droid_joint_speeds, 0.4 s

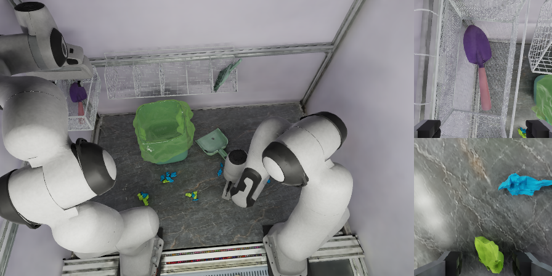R joints 34 16 1 -164 -19 180 30, 256 -94 19, -1 0 -100, 93 -38 -1, 46. L joints 15 -5 5 -107 9 100 55, 485 515 462, -7 13 -99, 15 -98 -14, 75. Camera -122 32 1146, 48 -1 -88, -3 -100 0

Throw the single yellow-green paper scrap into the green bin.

[-0.03, 0.00, 0.02, 0.00, 0.00, 0.01, -0.01, 0.50, 0.00, 0.00, 0.00, 0.00, 0.00, 0.00, 0.00, 0.00]
